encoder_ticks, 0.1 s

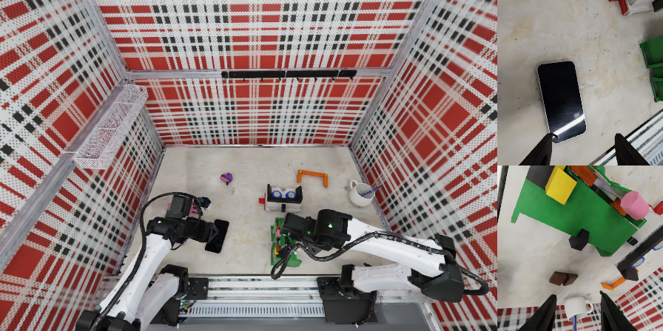R joints 68 70 65 -80 25 -54, 138 -150 184, 40 -9 -91, 79 53 30, 39. L joints -11 49 37 -53 23 3, 180 204 124, 29 -45 -84, -38 -86 33, 60. Camera -122 51 885, 63 0 -77, 0 -100 0
2823,2843,2787,1133,2327,1436,39,1926,2610,2471,1442,2310,2086,60

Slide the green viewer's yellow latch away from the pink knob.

2956,2896,2816,1091,2373,1347,38,1846,2639,2489,1508,2377,2238,60
